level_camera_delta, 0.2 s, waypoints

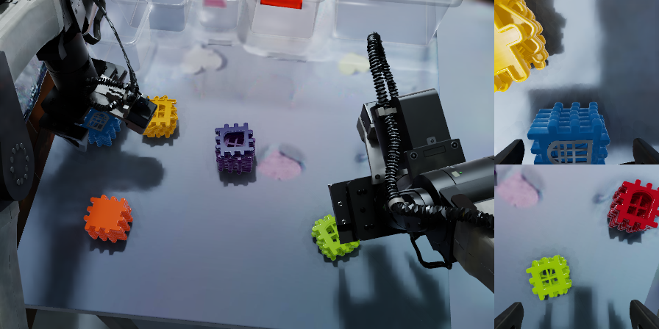R 143 628 294, -8 91 41, 98 0 20, 85. L -248 703 470, 0 100 -4, -37 -4 -93, 86. Camera 733, -2 87 49, 100 2 0

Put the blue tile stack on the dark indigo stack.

R500500500500500500501 L501516505503501500501
